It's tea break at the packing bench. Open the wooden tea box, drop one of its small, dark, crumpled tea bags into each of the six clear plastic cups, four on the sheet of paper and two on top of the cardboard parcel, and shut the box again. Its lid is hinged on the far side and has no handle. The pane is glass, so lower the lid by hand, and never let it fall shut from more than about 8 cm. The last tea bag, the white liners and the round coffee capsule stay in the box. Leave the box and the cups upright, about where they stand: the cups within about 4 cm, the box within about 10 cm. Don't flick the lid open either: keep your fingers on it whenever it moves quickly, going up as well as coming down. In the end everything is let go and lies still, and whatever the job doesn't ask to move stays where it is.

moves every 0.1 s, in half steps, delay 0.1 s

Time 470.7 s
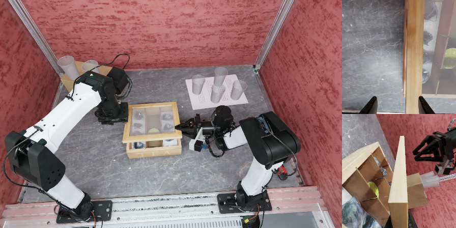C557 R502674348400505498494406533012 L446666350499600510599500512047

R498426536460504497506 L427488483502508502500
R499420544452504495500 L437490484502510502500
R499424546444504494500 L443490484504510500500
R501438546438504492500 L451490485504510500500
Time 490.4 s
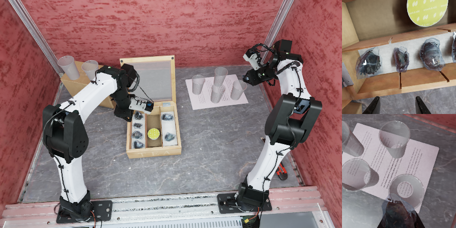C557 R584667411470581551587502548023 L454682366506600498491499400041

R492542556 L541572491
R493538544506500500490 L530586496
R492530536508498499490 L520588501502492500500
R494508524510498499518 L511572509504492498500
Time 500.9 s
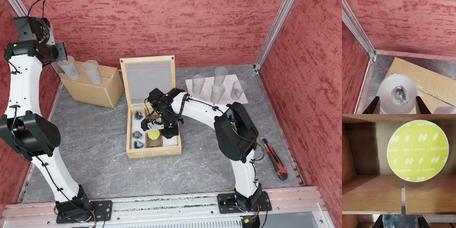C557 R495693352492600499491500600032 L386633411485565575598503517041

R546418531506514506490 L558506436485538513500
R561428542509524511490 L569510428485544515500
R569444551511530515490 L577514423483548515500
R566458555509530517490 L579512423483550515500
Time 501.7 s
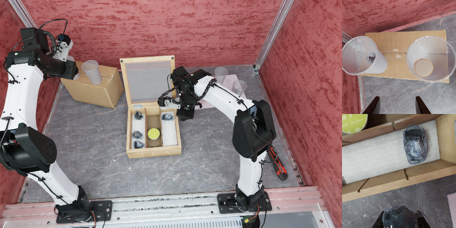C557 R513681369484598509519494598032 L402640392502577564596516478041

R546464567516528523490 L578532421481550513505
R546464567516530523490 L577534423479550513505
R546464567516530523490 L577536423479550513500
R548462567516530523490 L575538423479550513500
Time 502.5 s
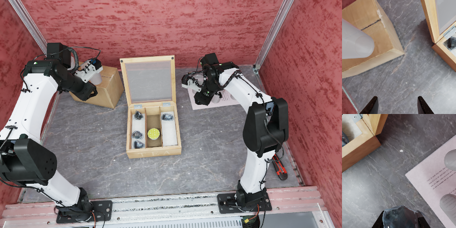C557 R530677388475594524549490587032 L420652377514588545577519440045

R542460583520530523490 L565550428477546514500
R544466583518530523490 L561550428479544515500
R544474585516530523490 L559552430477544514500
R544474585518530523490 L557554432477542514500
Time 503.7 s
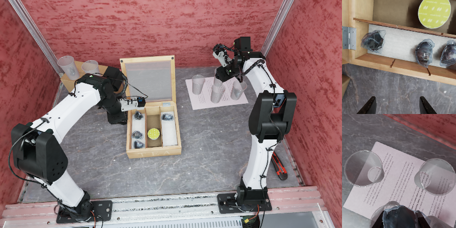C557 R556669421473580553586495551032 L450675359512598512525509403050

R526470556517518515490 L515544449477524512500
R528468560517518513490 L517546449477524512500
R527472550517514511490 L511542451477520512500
R523472546515512511490 L501532456479514511500
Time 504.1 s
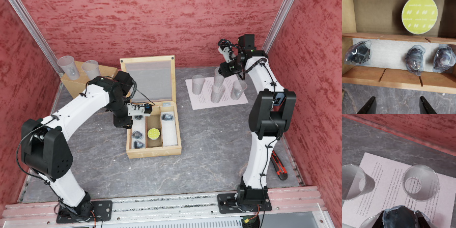C557 R560668427475577558591498542032 L455680357509599507514505401050

R519472541515510509490 L495522460481510509500
R517472541515510509490 L491518461483508507500
R518474537514508507490 L491516461483506507500
R518474535514508507490 L490516463484506505500
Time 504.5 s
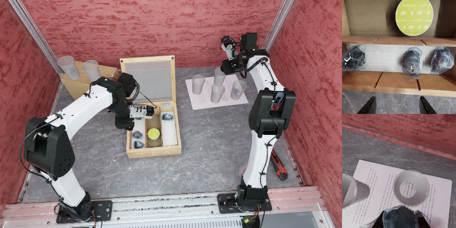C557 R562668430476576561593500537032 L455681356508599506512505401050

R518474535514508507490 L490516463484506505500
R518476533514508507490 L492516463484506505500
R516478531514506505490 L492516463484506505500
R512478527514504503490 L492516463484506505500
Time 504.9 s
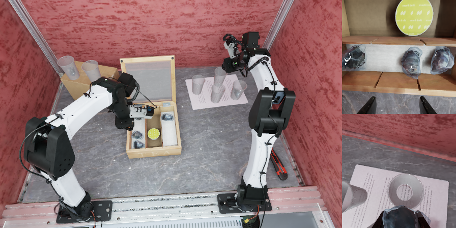C557 R564667432476575562594502534032 L455681356508599506512505401050

R508476525514502503490 L492516463484506505500
R506476522514500503490 L492516463484506505500
R506476522514500503490 L490516463484506505500
R506476522514500501490 L492516465486504505500
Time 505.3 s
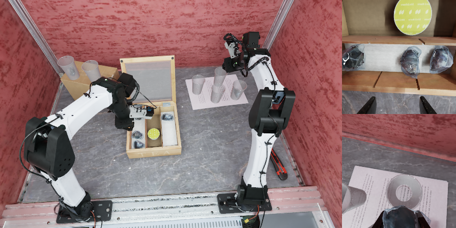C557 R564667432476575562594502534032 L455681355508600504511503401050

R506476522512500501490 L496512474490504503500
R506476522512500501490 L499508480492502501500
R507478520512500501490 L499506484494502502500
R507482517510500503490 L499506484494502502500
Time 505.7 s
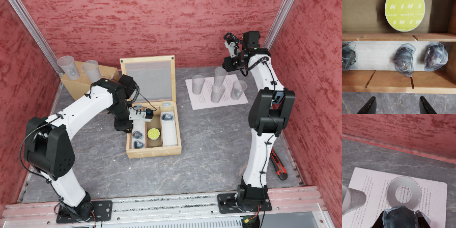C557 R564666433476574563594502534032 L454682354507600502510501401050

R507484517510500503490 L499506484494502502500
R507484517510500501490 L499506484494502502500
R507484517510500501490 L501504484494502502500
R507484517510500501490 L501504486494502502500
R507484517510500501490 L501502492
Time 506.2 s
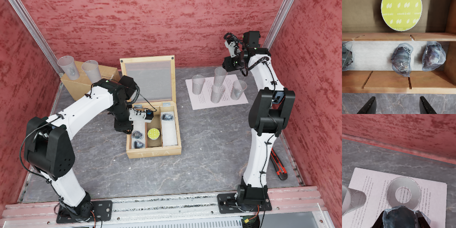C557 R564666433476574563594502534032 L454683352506600500510499400050

R507484517510500501490 L498502494
R505484516510500501490 L500502496
R505486512508500501490 L500502496
R501488510506500500490 L500502496
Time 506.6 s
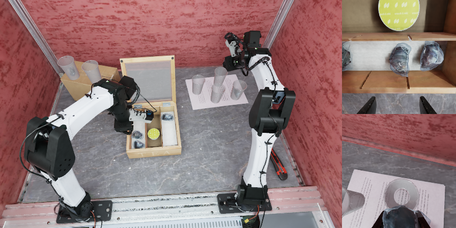C557 R565665434476572565594501533032 L454683352506600500510499400050

R500492506
R500492506 L500502496
R500494506
R500494504
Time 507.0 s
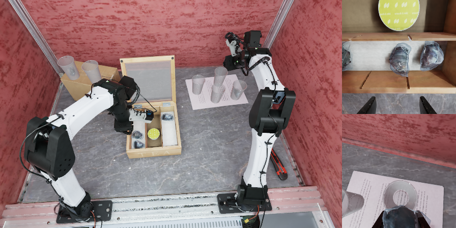C557 R565665435476572565594501533032 L454683352506600499510499400050

R498494504
R500494504
R500494504
R498494504
R493508518 L514510505
R488520529 L529522510
R483538543 L541542515
R477552549 L549554521
R484548535 L536562525506494496500
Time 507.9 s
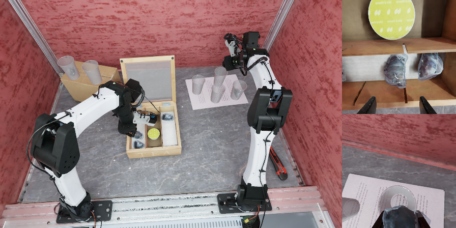C557 R566670439476572566594501533032 L458688351504600496506496400050

R482540523 L525568520506492496500
R485514511506500500518 L513558517506492496500
R485506507506500500518 L511544519506492496500
R488504501502500500516 L513522519508494495491
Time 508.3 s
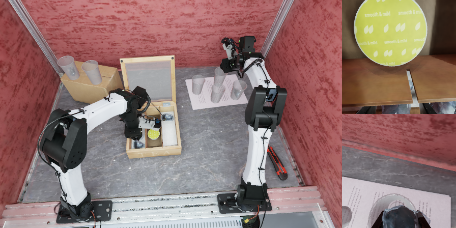C557 R565676442476571566594501533040 L460698352504600495507495400050

R488500499 L511510517508494495491
R489472487 L507508513506494496460
R492444477 L506508506504496498460
R481434455498494496500 L504506502500496498474
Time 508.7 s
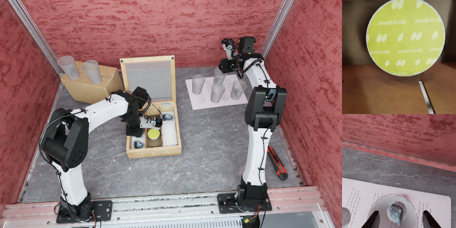C557 R565677442476572566595502533048 L461700354505600499508498400027

R468422436496490494500 L502506498500496498474
R453424423495482488500 L500476496500496498474
R440438414493474483500 L498448494
R449462430493476485500 L498446496
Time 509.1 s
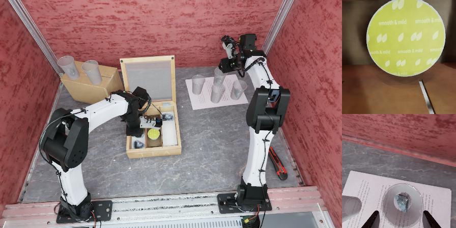C557 R561669435474573563593500538048 L461699354505600498508497400027

R458486435489480485500 L494420504504494496490
R466494438489482485500 L487402509506494494490
R465494431489482485500 L481382511508492495490
R470482444493484487500 L483402509508494495490
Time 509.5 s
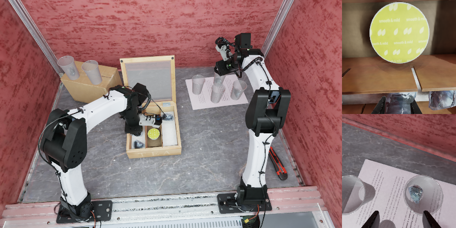C557 R555671428472578555589499546048 L461690354505600497508497400027

R462472439495482486500 L469410510513484489490
R458474433493480483500 L459414513515474483490
R464478435493482485500 L465424516515474483490
R463480431493480483500 L462420524519470479490
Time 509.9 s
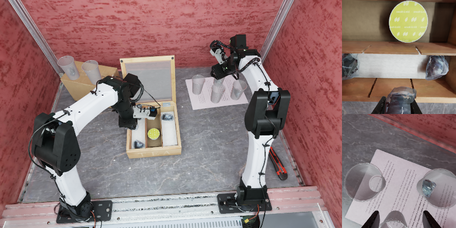C557 R550670423471581551585497552048 L456682356508600500515499401027

R463484427491480483500 L462418529522468477490
R469486430491482483500 L466422530521470479490
R465486427491482483500 L460414535524468478490
R463486425489480483500 L457406539528466476490
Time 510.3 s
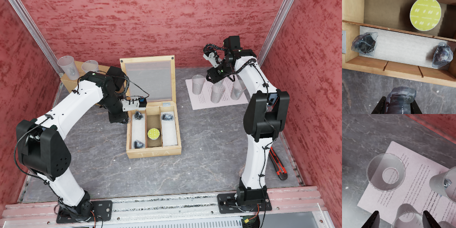C557 R544670416471584546580495560048 L450674358515599507528503404027

R469488430491482483500 L464412536526468478490
R467488426489480483500 L461406537528466476490
R467490422489480481500 L461402539528466476490
R473488426489480483500 L465410538526470478490
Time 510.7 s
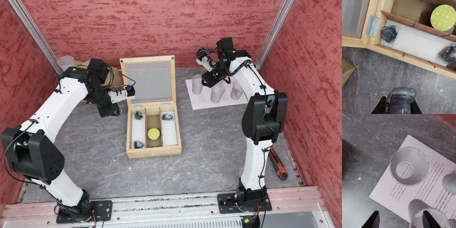C557 R537670409472588539573494568048 L442665364522596518545507411027

R469490424489478481500 L459404539528468476490
R467492420487478481500 L457402537530466476490
R473494426487480481500 L464410534528468478490
R469496420485476481500 L461404537532466476490
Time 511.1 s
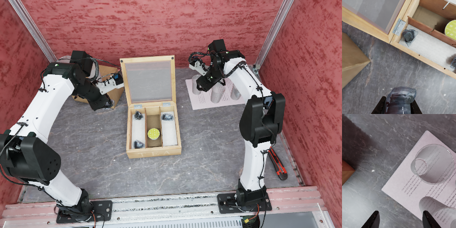C557 R531671401473591532566493575048 L434657368526592529559508420027

R468496416485474479500 L461398543534464474490
R479492428487478481500 L469408540532470478490
R471492424485474479500 L465404546536466476490
R467492422484470477500 L465400548538462474490
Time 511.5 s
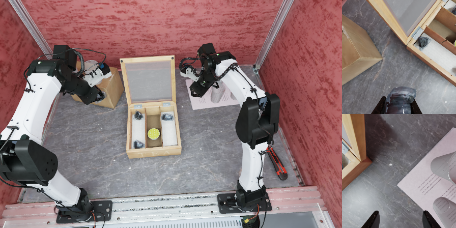C557 R525673394476594523557494582048 L428651373528588539572507431027

R463496423486472477500 L456392559540460475490
R459506423485476479500 L447384567540462477490
R473518430485482481500 L454388565540468479490
R470526436485484479500 L455404573535470480490
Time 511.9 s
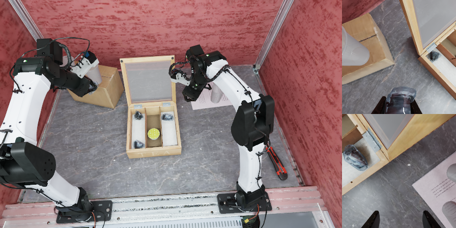C557 R517671387478596518547494588048 L422642378528581552583507444027

R466536436483482479500 L457426579529470480490
R476534444483486481500 L467442566523478484490
R475538452483486481500 L469444566525476484490
R480534463483486479500 L472440562527478486490
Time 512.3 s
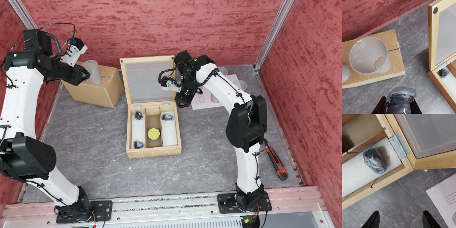C557 R509675380482597513539495592048 L416636386527575560589504455027

R478528466485486481500 L471436566531476486490
R486522465487488483500 L474440556529480490490
R493520461487488483500 L477444551527482492490
R496516464489490483500 L477444547525484492490
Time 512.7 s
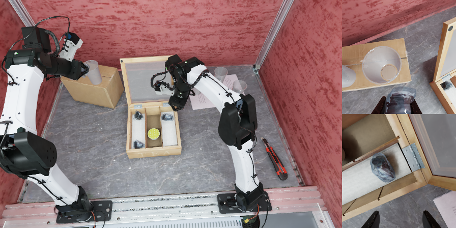C557 R504678379485598508534497594048 L414635392526572565593500463027

R496516468489490483500 L475442546526486494490
R498518468489490483500 L475444542524486496490
R500518468489490483500 L477444539524488496490
R502518468489490483500 L479444537524488496490
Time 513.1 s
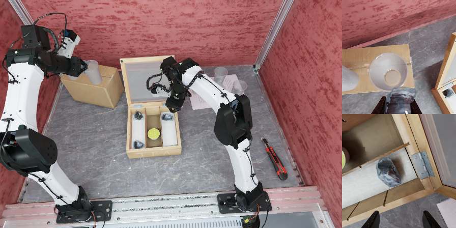C557 R501680378487599506531498595048 L413634396525569568595497468027

R500516468489490483500 L477446537524488498490
R502514470489490483500 L478446535524488498490
R506512470491490485500 L480446533524490500490
R514508471491492485500 L482448527522490499490
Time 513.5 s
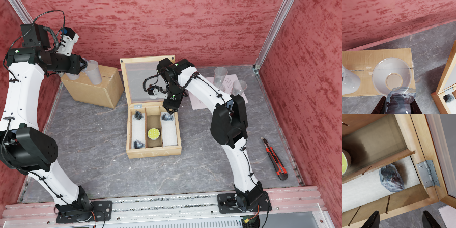C557 R498682378488599505529498596048 L412633398524568569596496471027

R518506471491494487500 L482448525522492501490
R518506473491494487500 L482448523522492501490
R516506473493494487500 L482450523522494503490
R516506473493494487500 L482450523522494503490
